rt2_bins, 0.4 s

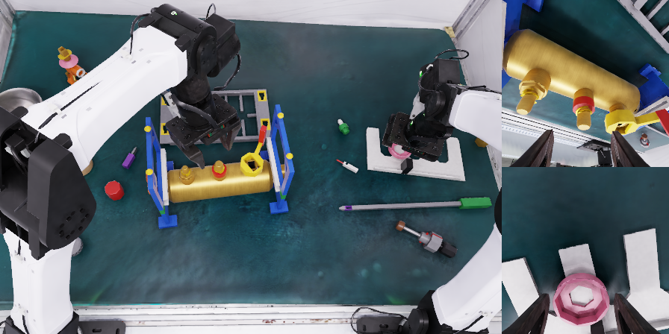R 387 -356 22, 23 -9 -97, -38 -93 -1, 65. L 304 55 138, -19 -18 -96, 61 -79 3, 52. Camera -14 21 724, 44 -5 -90, -2 -100 5

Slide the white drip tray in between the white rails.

0 128 128 128 128 128 128 92 128 128 128 128 128 128 109
